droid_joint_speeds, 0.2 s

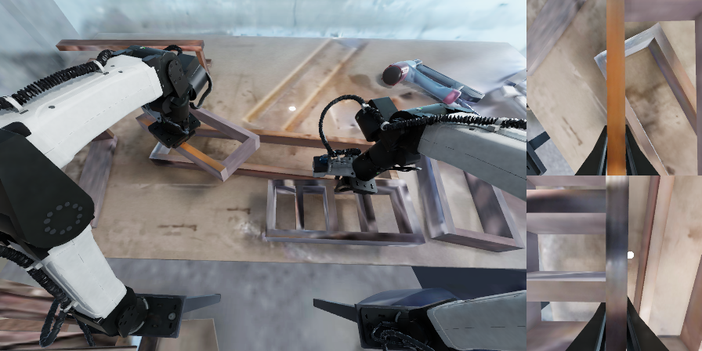R joints 16 99 74 -59 -16 -73, 307 -175 105, 2 29 -96, 100 -2 1, 19. L joints -15 116 105 -76 -23 -70, 403 267 151, 15 37 -92, 83 -55 -9, 19. Camera 64 11 570, 50 3 -87, 4 -100 -1

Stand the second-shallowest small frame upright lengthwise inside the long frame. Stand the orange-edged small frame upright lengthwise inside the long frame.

[-0.05, -0.05, -0.02, 0.05, 0.05, -0.07, 1.00, -0.04, 0.13, 0.27, -0.20, -0.06, 0.35, 1.00]
